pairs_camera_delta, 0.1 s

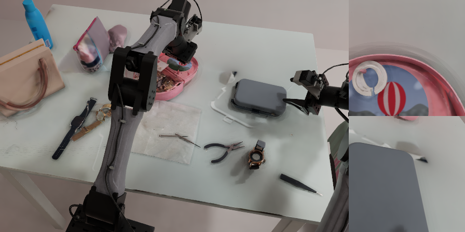R 347 -76 985, -72 -20 66, 40 -90 17, 65. L 33 -193 1105, 23 25 94, 81 48 -33, 31. Camera 843, -1 -58 -81

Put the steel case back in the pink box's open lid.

R: rotation rx=-0.1 ry=+0.0 rz=+0.0 grip=+1 | L: position x=+8 y=+8 z=+25 rotation rx=+1.5 ry=+2.7 rz=+0.5 grip=-5
